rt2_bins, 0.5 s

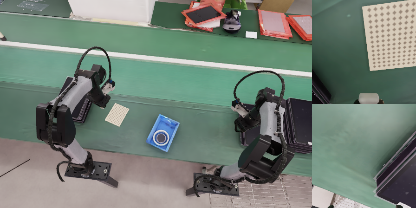R 250 -410 135, 0 0 -100, 49 -87 0, 59. L 306 291 111, 3 -1 -100, -41 -91 0, 17. Camera -120 -15 931, 49 3 -87, 10 -99 2

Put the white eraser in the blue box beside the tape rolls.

0 128 128 128 128 128 128 97 122 81 123 127 129 130 255
